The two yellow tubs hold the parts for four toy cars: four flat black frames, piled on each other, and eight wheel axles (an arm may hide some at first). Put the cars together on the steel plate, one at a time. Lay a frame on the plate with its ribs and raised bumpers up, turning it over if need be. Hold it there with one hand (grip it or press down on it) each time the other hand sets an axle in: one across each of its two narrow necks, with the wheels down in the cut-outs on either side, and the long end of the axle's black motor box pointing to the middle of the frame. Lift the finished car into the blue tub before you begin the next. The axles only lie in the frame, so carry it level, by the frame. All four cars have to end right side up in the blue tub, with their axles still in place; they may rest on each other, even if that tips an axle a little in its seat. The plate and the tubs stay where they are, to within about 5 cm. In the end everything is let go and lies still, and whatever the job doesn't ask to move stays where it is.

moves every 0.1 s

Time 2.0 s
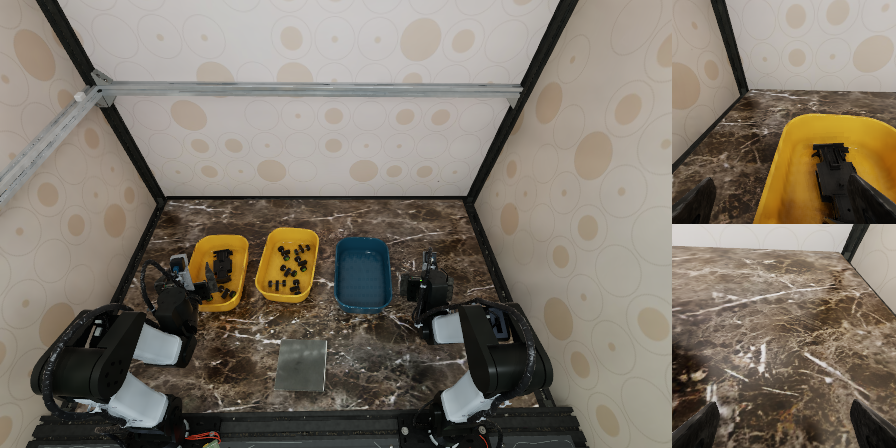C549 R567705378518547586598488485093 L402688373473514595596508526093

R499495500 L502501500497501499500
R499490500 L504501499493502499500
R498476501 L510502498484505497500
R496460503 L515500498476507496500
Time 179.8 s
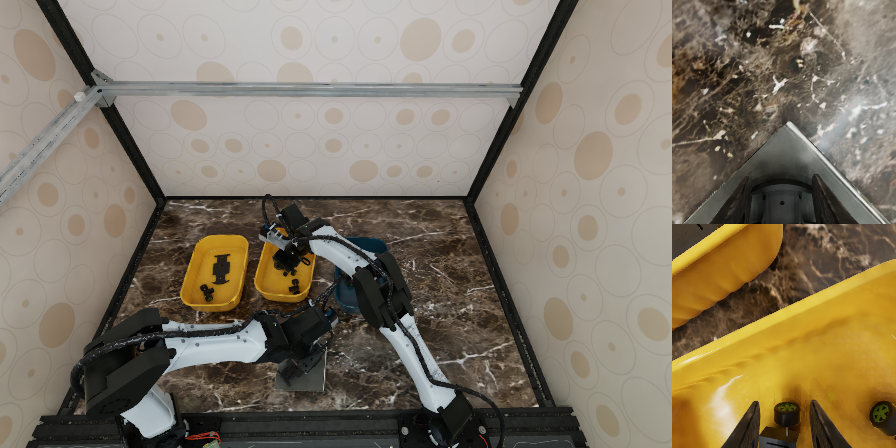C549 R459711390450585516547512587036 L488713326528592528571499430043

R499516500 L502505501
R499514500 L502505501
R500511499 L501505501
R501510498 L500505500
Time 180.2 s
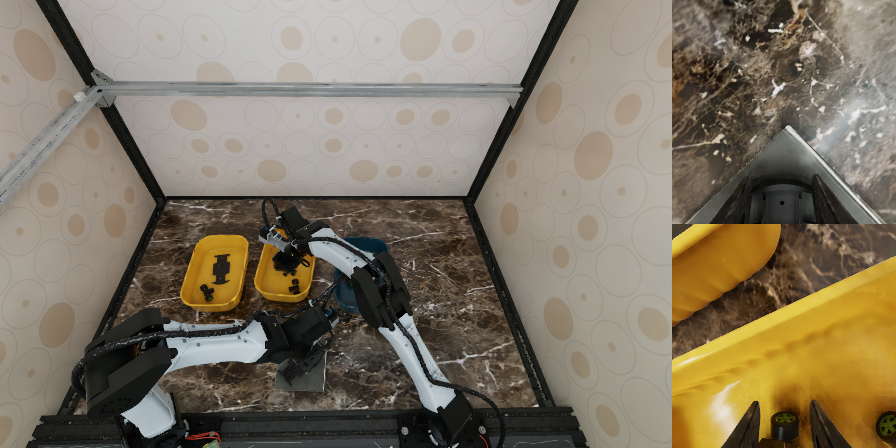C549 R458713390449585516547511587036 L489713327529592528571499430043

R502508498 L500505500500500501517
R502508498 L500504500500500501517
R502508497 L500504500499500502511
R502508497 L500504500
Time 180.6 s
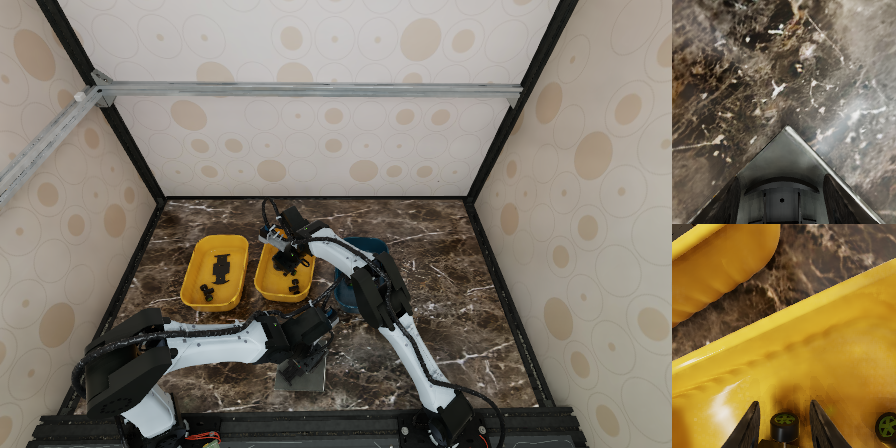C549 R458713390449584517547511587036 L489713327529592528571499430059

R502508497 L500504500
R502508497 L500504500
R502508497 L500503500
R502508497 L500503500
R502508497 L500499500
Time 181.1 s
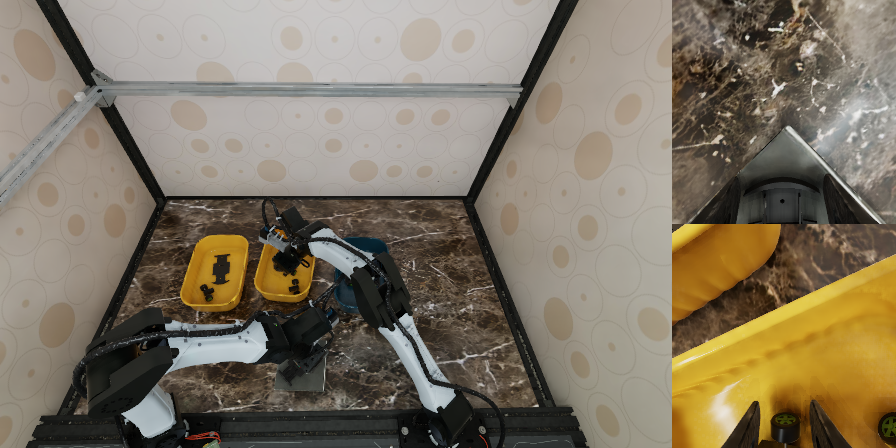C549 R458713390450585516547511587036 L489714327528592528571499430059

R502506498 L500495500
R501504499 L500485500
L500474500
L500464498502506500500
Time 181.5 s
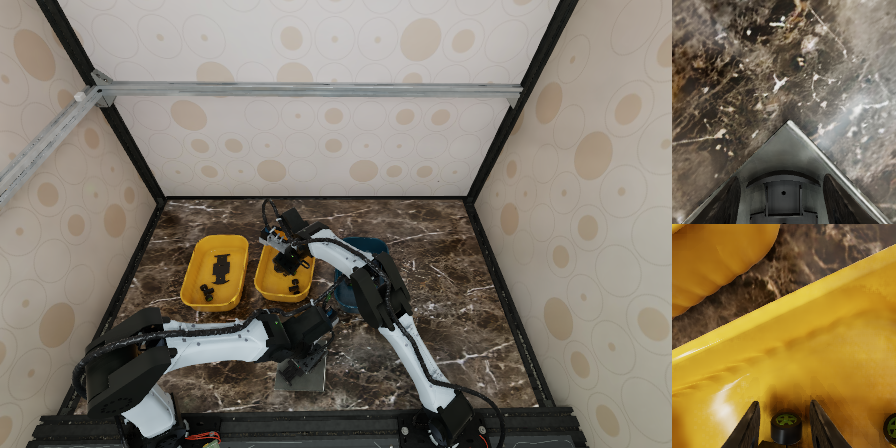C549 R458714390450585516547512587036 L488712326526593527571500430059

L498458496504511499500
L492465490507523501495
L488474485509534503495
L482486478514546505493
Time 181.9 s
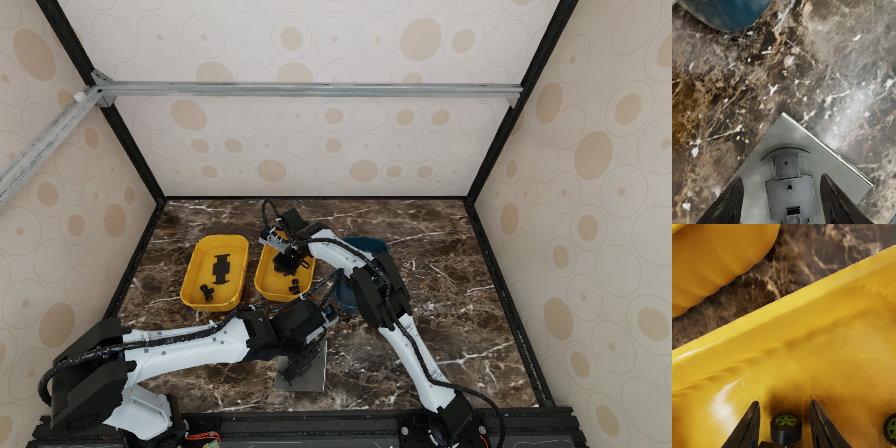C549 R458714390450585516547512587036 L487702325532590530561504421055

L476496471517555507493
L477500471519558506493
L485496475521559503493
L493497481520552501493
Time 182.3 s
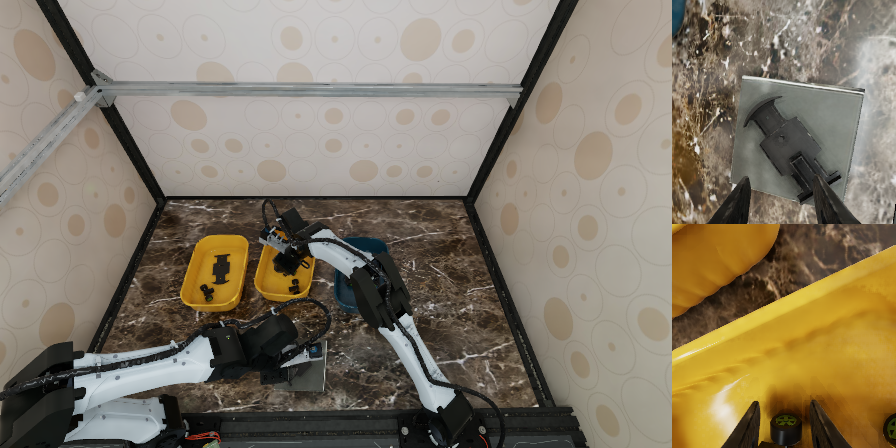C549 R458714390450585516547512587036 L476703315540588525508524403043

L496501484518545499493
L501506490513533499493
L503509494509523498493
L507505499505514496493
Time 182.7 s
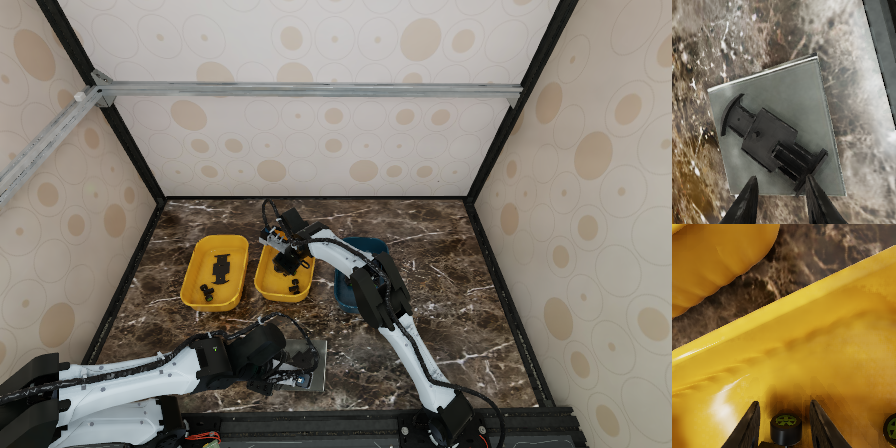C549 R458714390450585516547512587036 L473706312544587522478535409033

L508503501503508496493
L509499501502505496493
L508497501501504496493
L506499500500503497493
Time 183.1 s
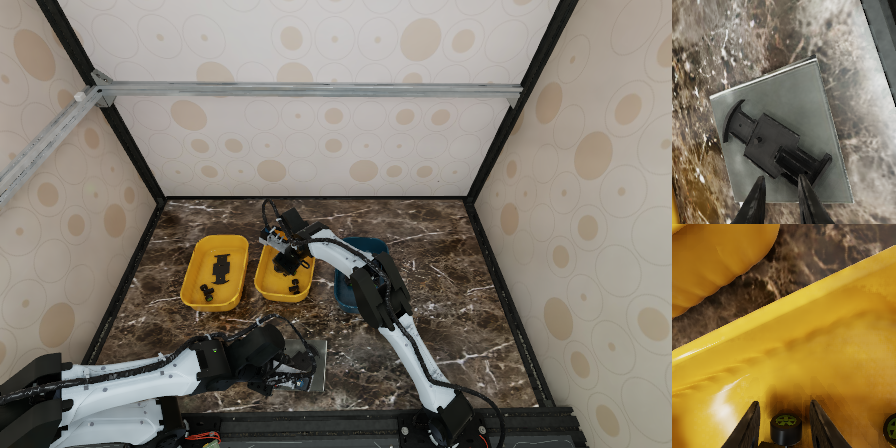C549 R458714390450585516547512587036 L474707312547585523475538411023

L504499500499503498493
L504499499499503498493
L504499499499503498493
L504499499498502498493
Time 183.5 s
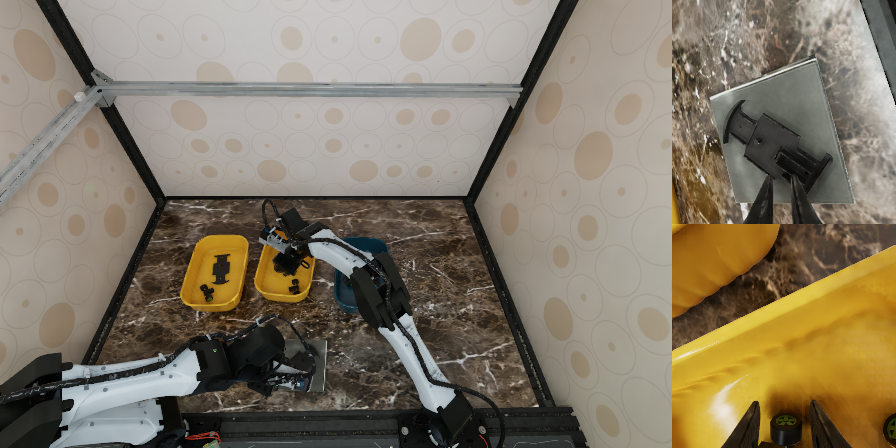C549 R458714390450585516547512587036 L474707312547585523475538411012

L504499499498502498494
L504499499498502498495
L504499499498502498495
L504499499498502498500
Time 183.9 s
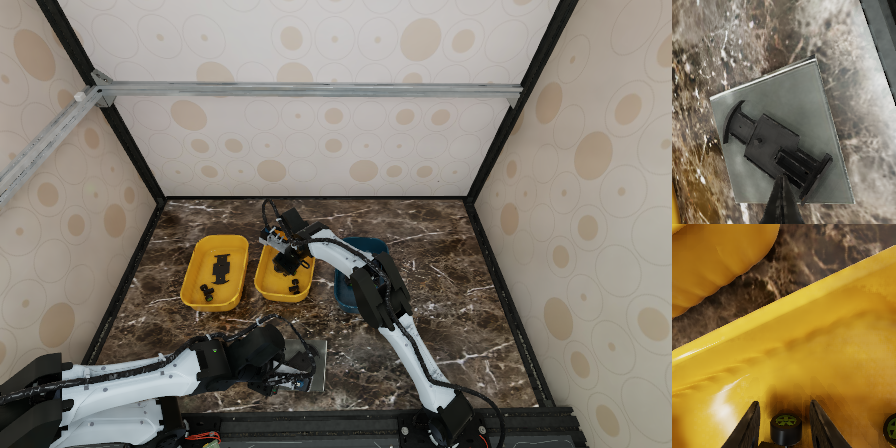C549 R458714390450585516547512587036 L474707312547585523475538411000

L504499499498502498500
L504499500
L504499500
L503498500
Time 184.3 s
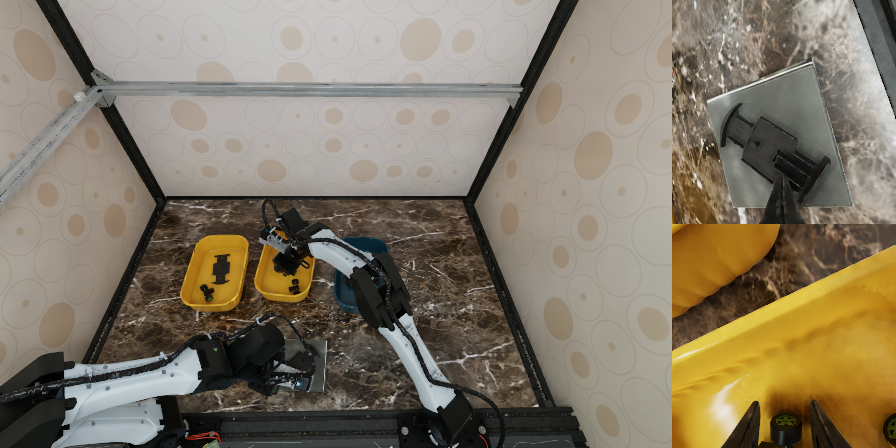C549 R458714390450585516547512587036 L475707312548585521474537411000

L503498500
L502498501
L502498501
R501501500500500500495 L502498501
R501501500500500500495 L502498501
R501501499499500499493 L502498501
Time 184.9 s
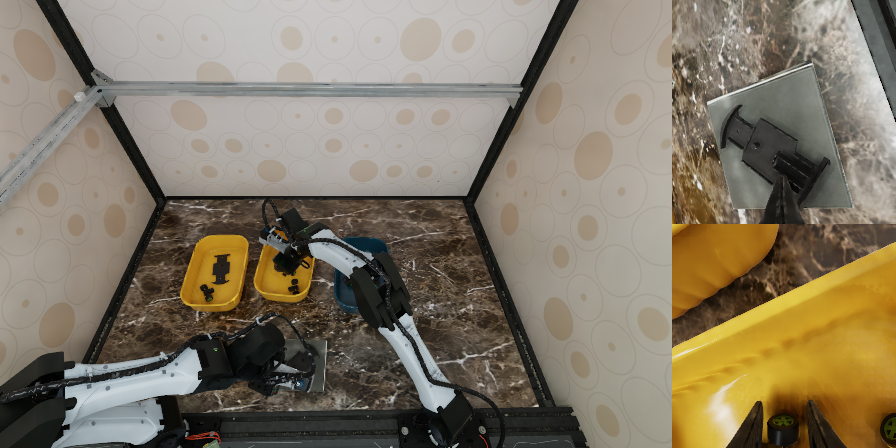C549 R458714390450585517547511587031 L475707312548585521474537411000

R501501498499500499493 L502498501
R501500498499500499493 L501498501
R501500497499500499493 L501498501
R501500497498500500493 L501498501
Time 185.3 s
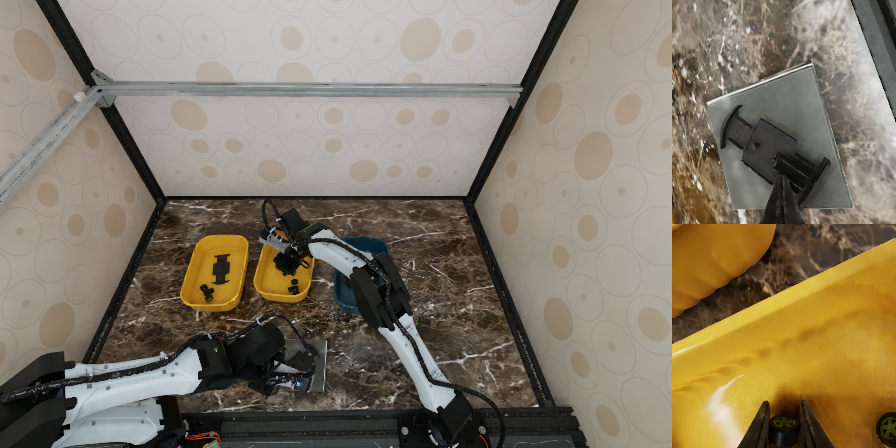C549 R458714390450585517548510587022 L475707312548585520473537411000

R501500497498499500493 L501498501
R501500497498499500493 L501498501
R500500497498499500495 L501498501
R501500496498499500495 L501498501
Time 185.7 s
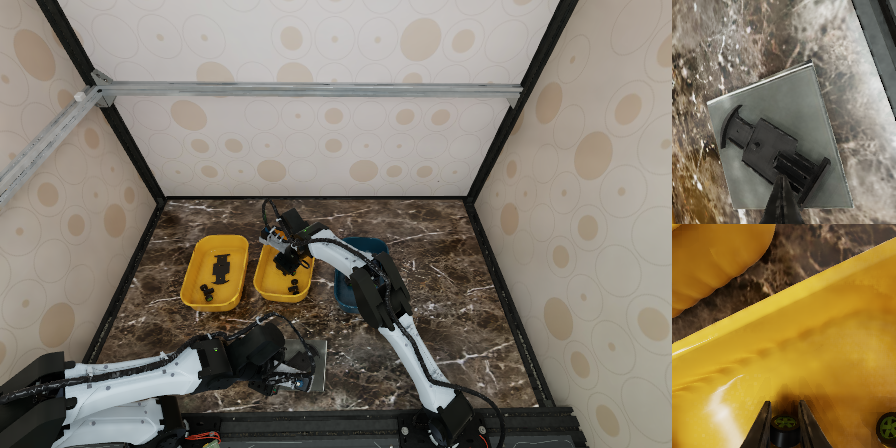C549 R458714390450585518548510587020 L475707312548585521474537411000

R501500497498499500506 L502498500
R501500497 L502498500
R501500497 L502498500
R501500497 L501498500
R501500497 L502498500
R501500497 L501498501
R501495497 L501498500
R501490498499500500500 L502498500
R502476500501500502500 L502498500
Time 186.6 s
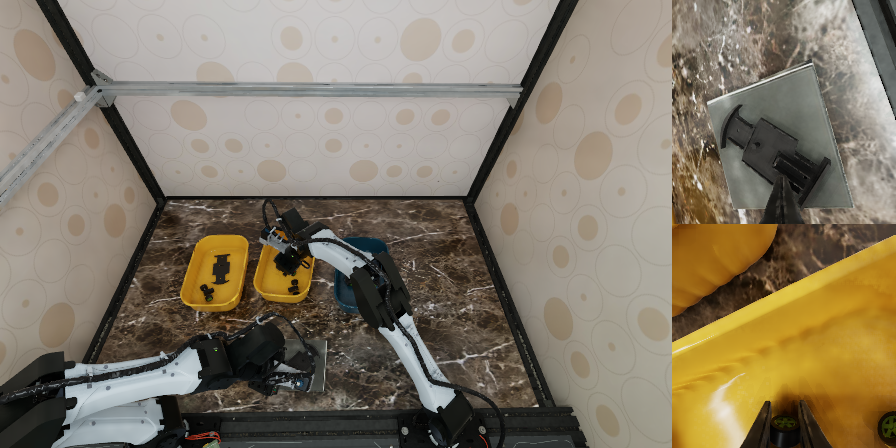C549 R458714390450585516548511587020 L475707312548585521474537411000

R502463503504500503500 L501498500
R503447505505500505500 L501498500
R504431506507500506500 L502498500
R503414508510500508500 L501498500
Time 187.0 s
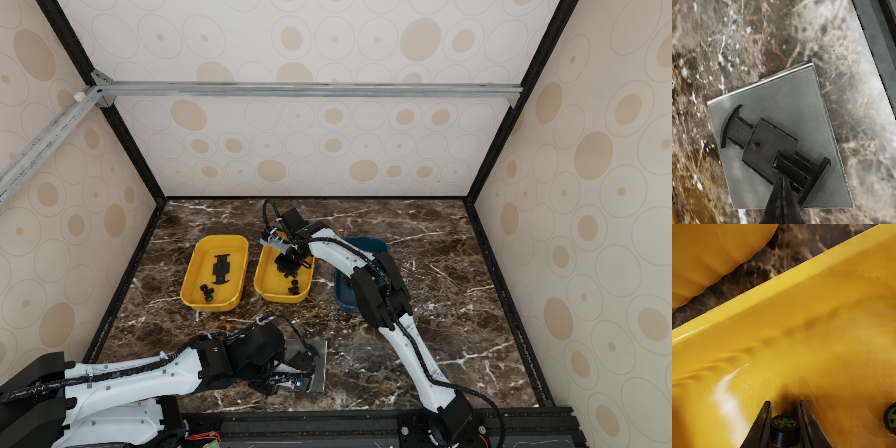C549 R460714388452587513548514587020 L475707312548585521474537411000

R501395514514500511500 L501498500
R500386512516501513500 L502498500
R502386506517501514500 L502498500
R510404484512503512500 L501498500
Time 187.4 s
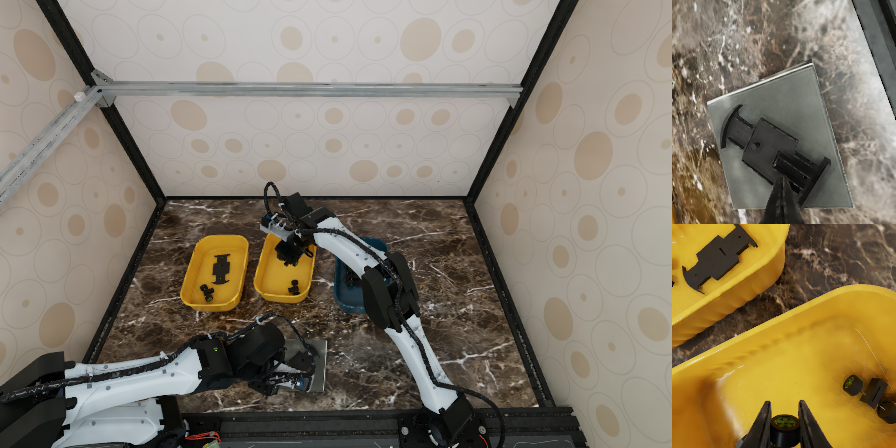C549 R462697388448584517548512587020 L475707312548585521474537411000

R516423467508506510500 L501498500
R522444450504509509500 L501498500
R520453444504511509500 L501498500
R516456444504512510500 L502498500
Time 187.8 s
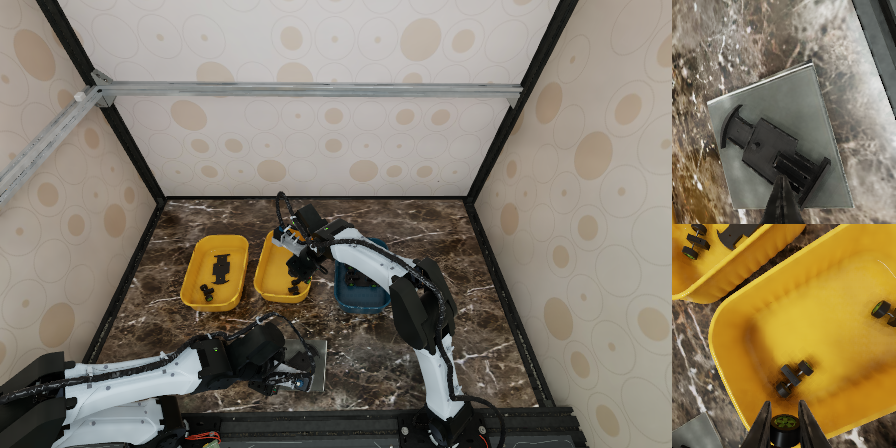C549 R473692367452587513554518582020 L475707312548585521474537411000

R513456449506513511500 L501498500
R514458451506514511500 L501498501
R518462448504515510500 L501498501
R515468451504515510500 L501498500
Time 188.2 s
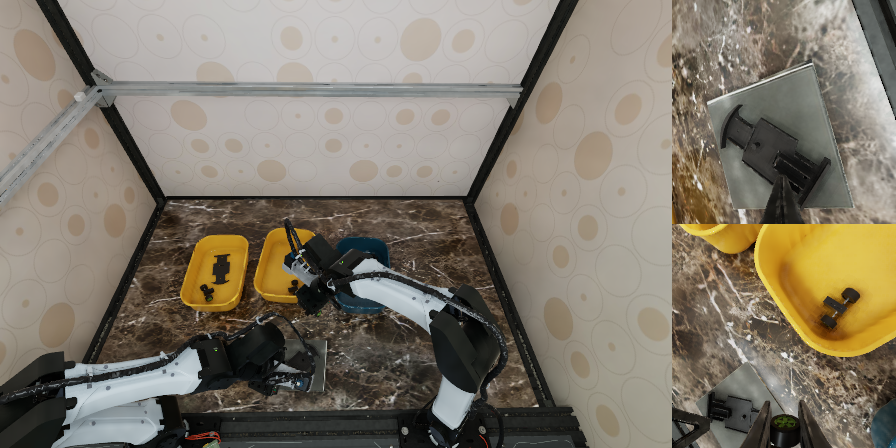C549 R482690344453588512562523575020 L475707312548585521474537411000

R513475455503515510500 L501498500
R504488469505513509500 L501498500
R498498481505511509500 L501498500
R489508495507508510500 L501498500
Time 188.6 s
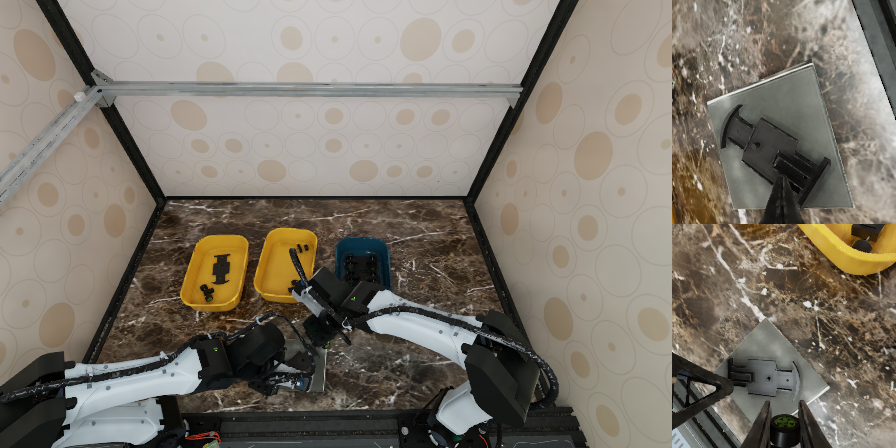C549 R487696328456589511568525569020 L475707312548585521474537411000

R483513504509507511500 L501498500
R478509509511505512500 L501498501
R475507512511504512500
R475503513511503511500
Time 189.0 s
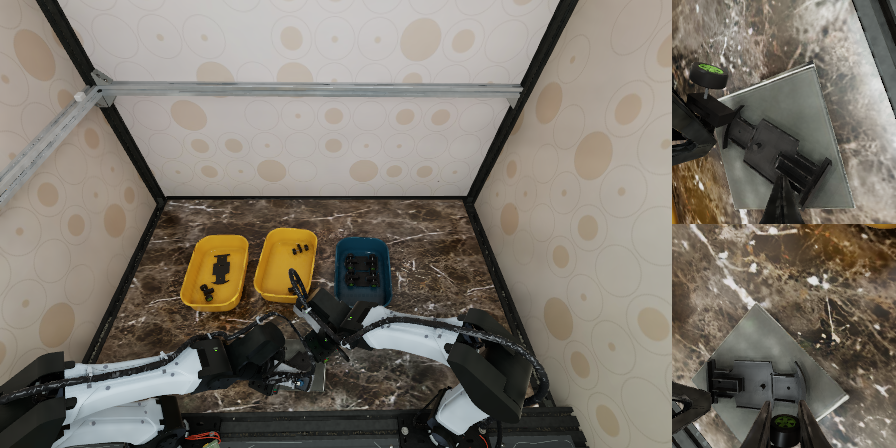C549 R486707325456589512570525567020 L475707312549585521474537411000

R477500513510503511500
R479492514510503511500
R480487514510503511500
R482482514509502510500
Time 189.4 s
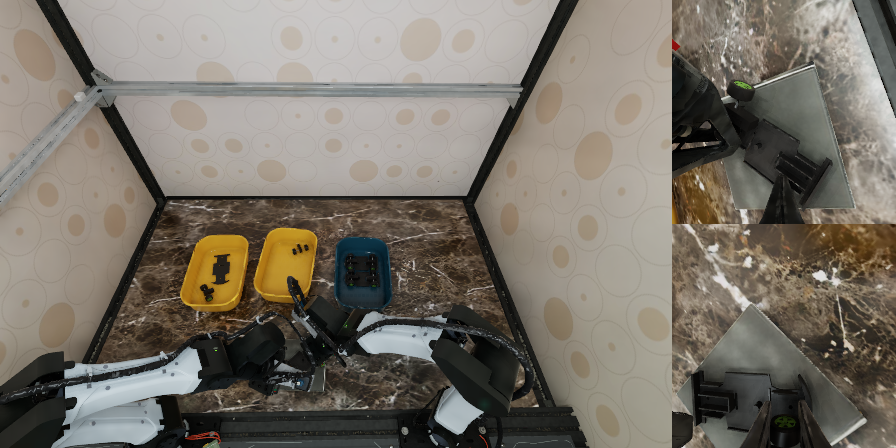C549 R484712325455588513570526567020 L475707312549585521474537411000

R484481514509502510500
R486481513508502509500
R487481512508502508500
R488481512508502508500
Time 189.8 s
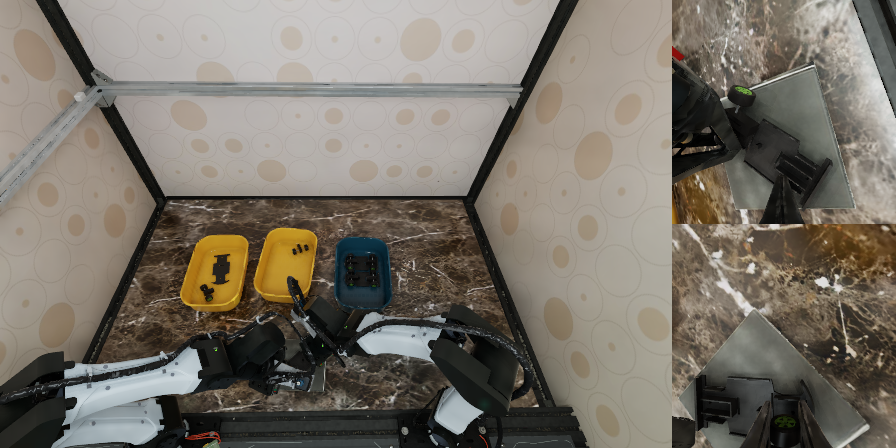C549 R484712325454587514570526567020 L475707312549585521474537411000

R488481512508502508500
R487481512508502508500
R488481511507502507500
R488481511507502507500
R488481511507502507500
R488481511507501507500
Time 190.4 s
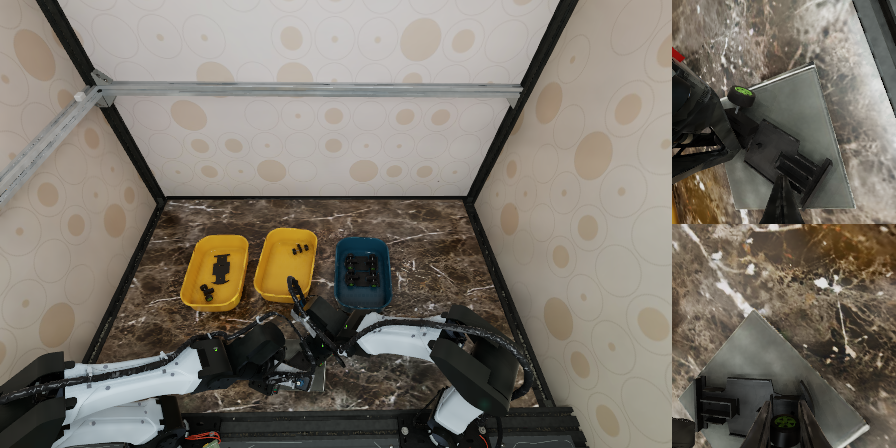C549 R484712325453587514570526567020 L475707312549585521474537411000

R488481511508501507500
R488482511507501507500
R488482510507501507500
R489482510506501507500
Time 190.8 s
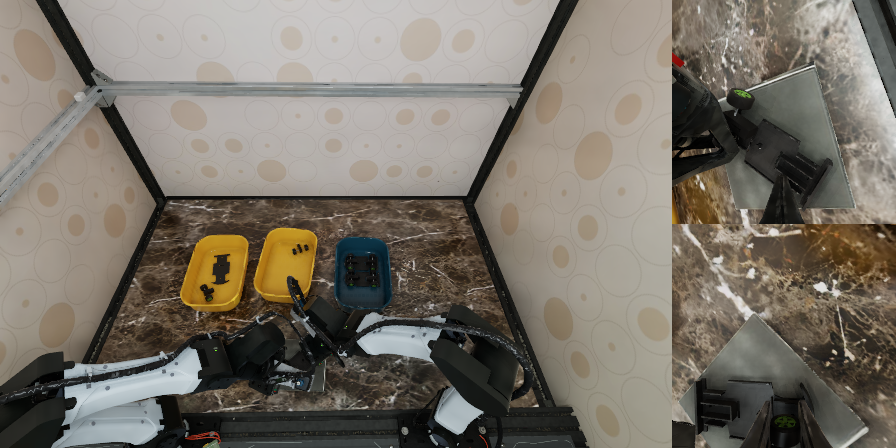C549 R483711326453587516570526567020 L475707312549585521474537411000

R489482509506501507500
R490483509506501507500
R490483509506501507500
R490483509506501507500
R490483509506501506500
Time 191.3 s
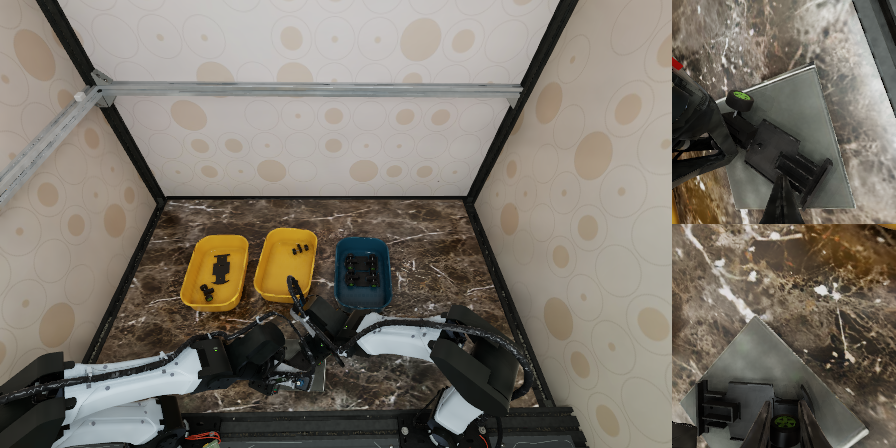C549 R483711326453587516570526567020 L475707312549585521474537411000

R491483508506501506500
R491483508506501506500
R491484508505501506500
R491484508505501506500
R491483508505501506500
R491483508505501506500 L500502500
R491484508505501506500 L500503499
R491483508506501506500 L500507499
R491484509506501506500 L500511499
R491484509505501506500 L499515499
R491483508505501506500 L498521499
R491483508505501506500 L496524497
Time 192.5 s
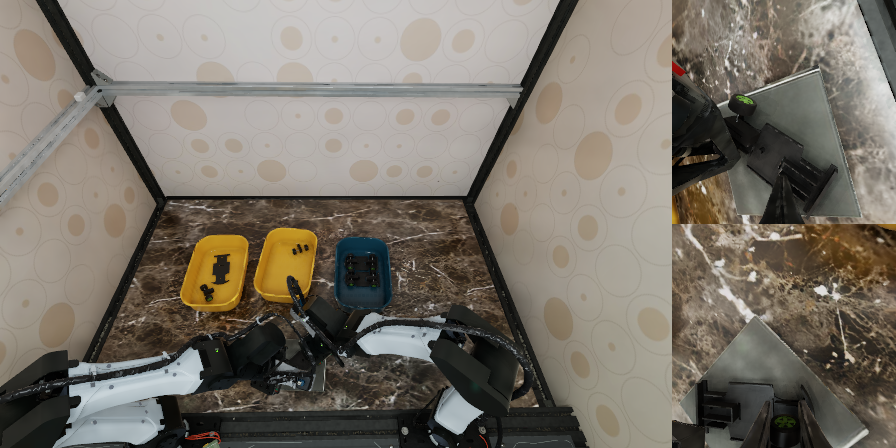C549 R483711326453587516570526567020 L476708313550584521474538411000

R491484509505501506500 L496524497
R491483509506501506500 L497519498
R491483509506501506500 L497516498
R491484509506501506500 L496513497
